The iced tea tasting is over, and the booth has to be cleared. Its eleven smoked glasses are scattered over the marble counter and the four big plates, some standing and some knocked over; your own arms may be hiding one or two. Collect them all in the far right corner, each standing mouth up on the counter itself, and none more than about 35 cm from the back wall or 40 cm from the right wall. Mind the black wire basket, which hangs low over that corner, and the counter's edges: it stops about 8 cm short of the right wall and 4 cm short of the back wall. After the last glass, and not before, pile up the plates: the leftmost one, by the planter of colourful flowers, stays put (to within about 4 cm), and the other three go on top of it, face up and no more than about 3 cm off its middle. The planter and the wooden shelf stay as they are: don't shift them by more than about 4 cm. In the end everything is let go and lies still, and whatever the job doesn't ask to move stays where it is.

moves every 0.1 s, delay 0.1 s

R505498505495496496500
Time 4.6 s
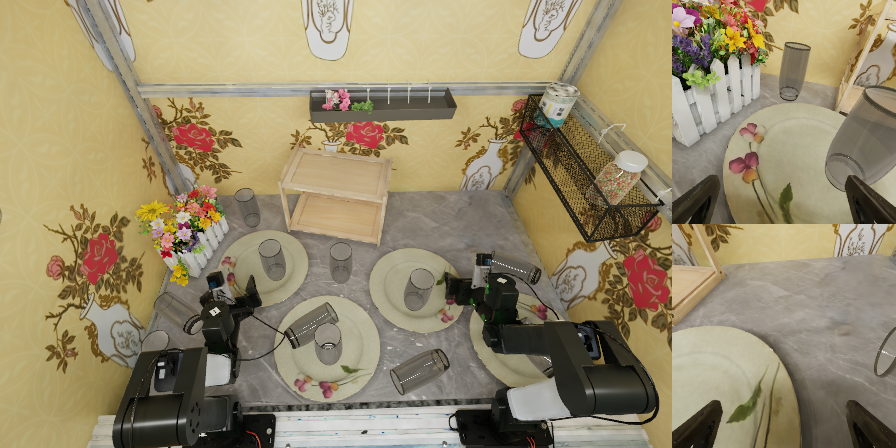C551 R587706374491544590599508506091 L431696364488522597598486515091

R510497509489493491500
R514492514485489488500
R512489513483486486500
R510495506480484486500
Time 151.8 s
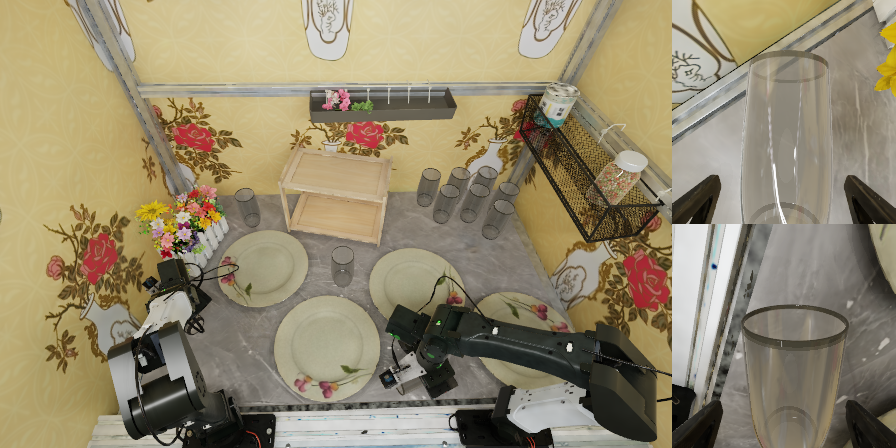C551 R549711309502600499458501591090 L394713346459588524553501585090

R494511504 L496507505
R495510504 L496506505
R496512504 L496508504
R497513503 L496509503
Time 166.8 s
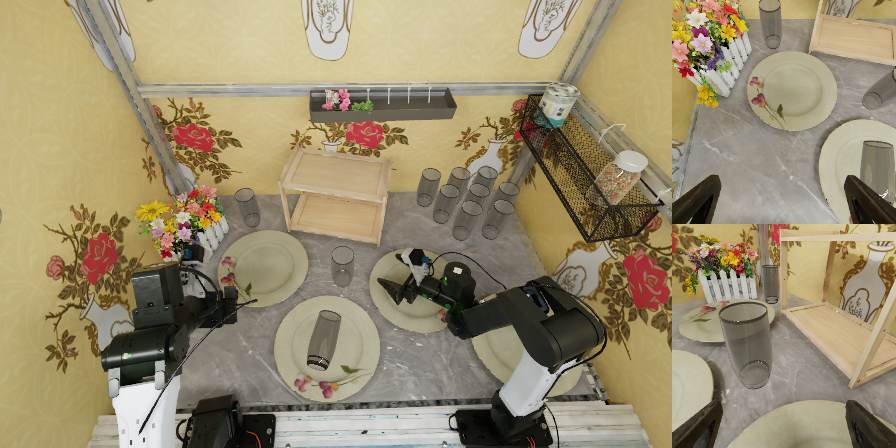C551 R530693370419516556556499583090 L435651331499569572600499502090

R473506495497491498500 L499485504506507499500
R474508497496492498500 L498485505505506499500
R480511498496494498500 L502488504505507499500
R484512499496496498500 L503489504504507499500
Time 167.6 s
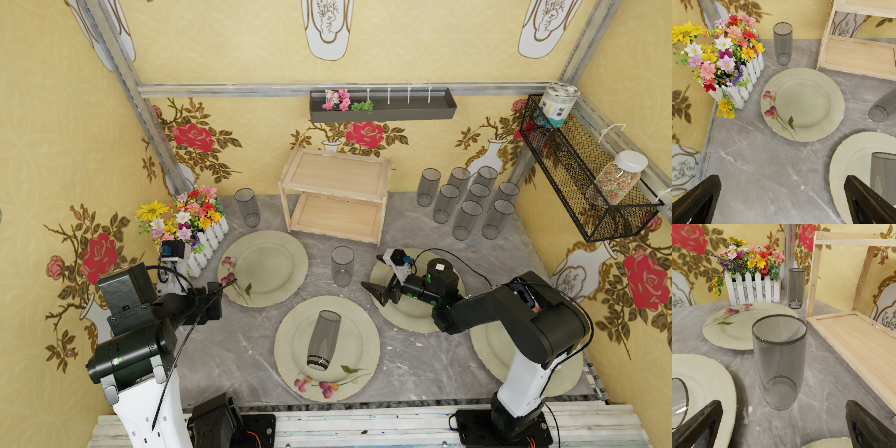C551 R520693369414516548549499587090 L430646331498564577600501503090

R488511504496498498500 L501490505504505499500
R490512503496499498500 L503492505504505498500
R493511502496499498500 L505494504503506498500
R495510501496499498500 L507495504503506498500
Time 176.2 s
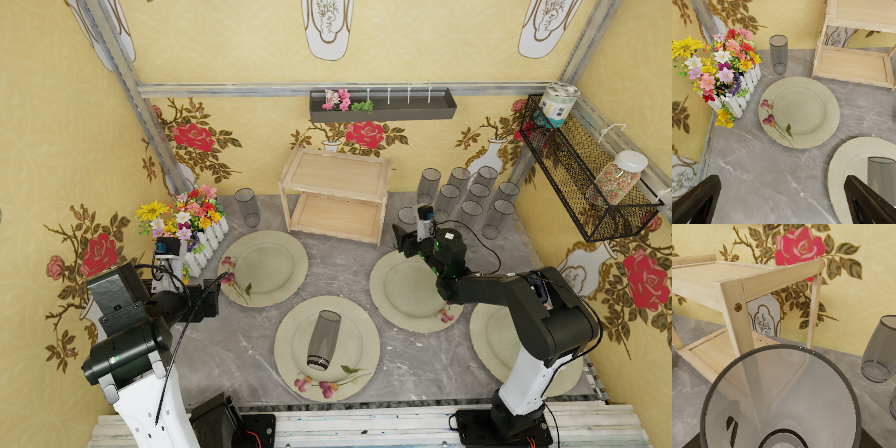C551 R549682403462516591593502538064 L430644333501561579600499499090

R534505524497514500490
R534510524496514500490
R535514524495514499490
R539516528495515499490
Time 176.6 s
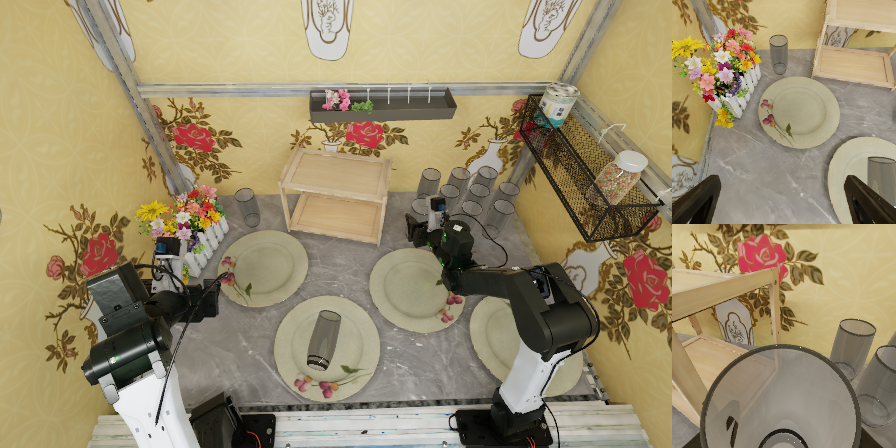C551 R558681411474515595596502527064 L430644333501561579600499499090

R535515523496514499490
R535517522496514499490
R533520522497513499490
R534521524497513499490
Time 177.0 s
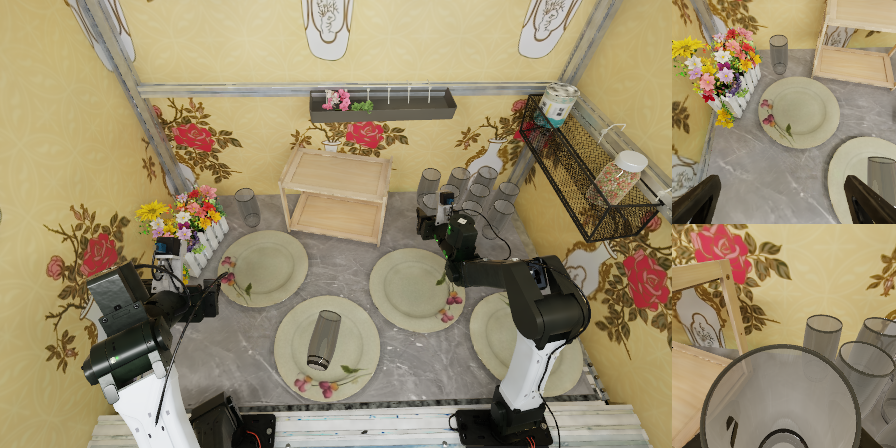C551 R568684418485517597599501515064 L430644333501561579600499499090

R530518519497512499490
R523518512499509499490
R514518508500506499490
R510519507500505500490
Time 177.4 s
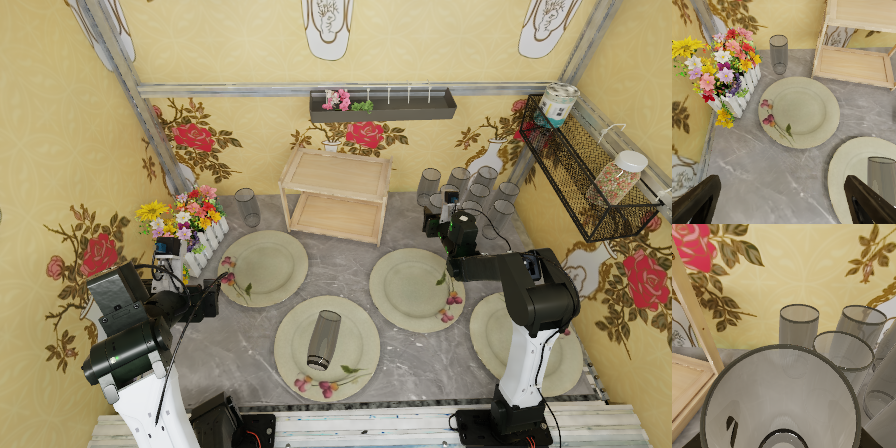C551 R574690422492519598600500508064 L430644333501561579600499499090

R510518506500505500490
R510513506501505500490
R509506505502504500490
R509505504502504500490
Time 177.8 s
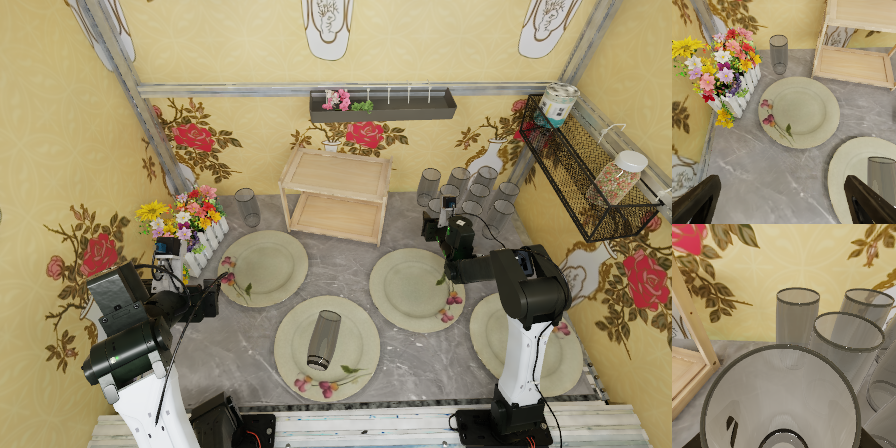C551 R575696423493521598600500507064 L430644333501561579600499499090

R508506504502504500490
R507509503501504500490
R507512502500503500490
R507511502500503500490
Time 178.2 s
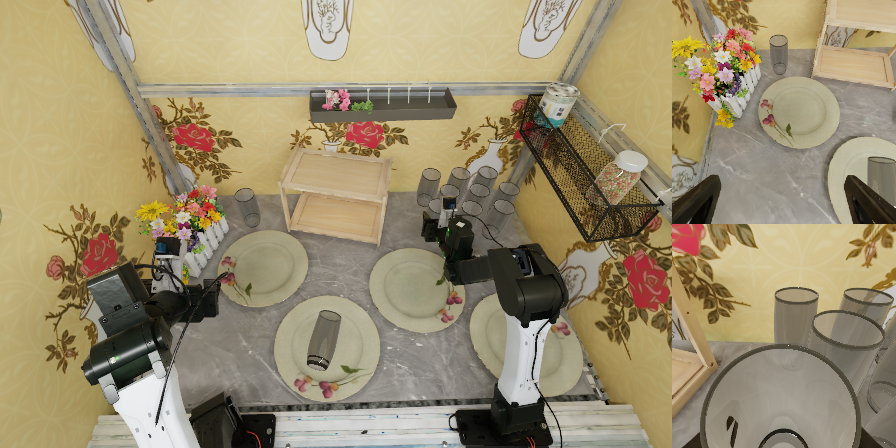C551 R575697423494520598600500506064 L430644333501561579600499499090

R507508502500503500490
R507506502500503500490
R507505501500503500490
R507505501500503500490
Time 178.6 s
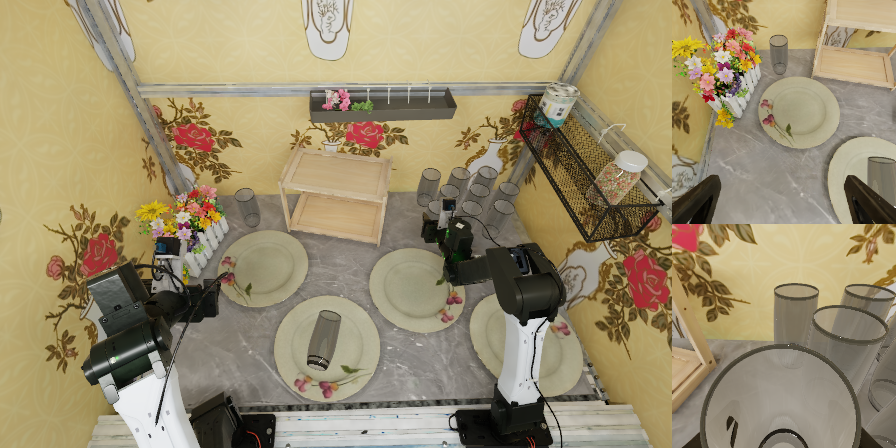C551 R575698423494519598600500506064 L430644333501561579600499499090

R507506501500503500490
R506506501499503500490
R504504501
R502501500
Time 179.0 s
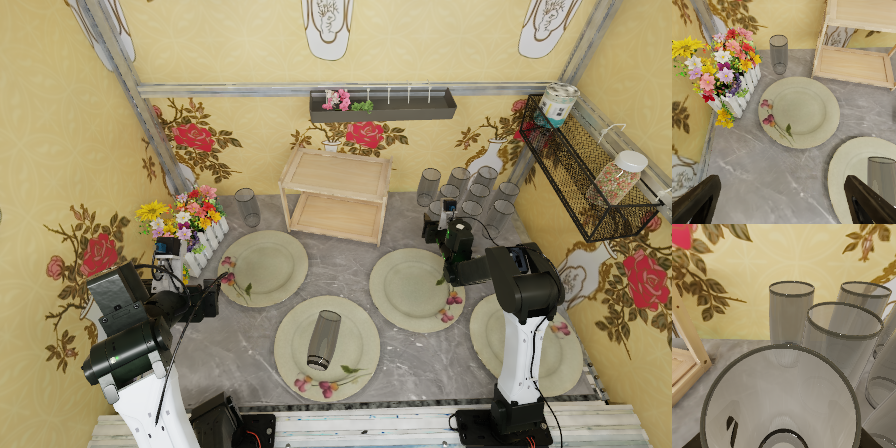C551 R576699423496519598600499504064 L430644333501561579600499499090

hold
hold
hold
hold
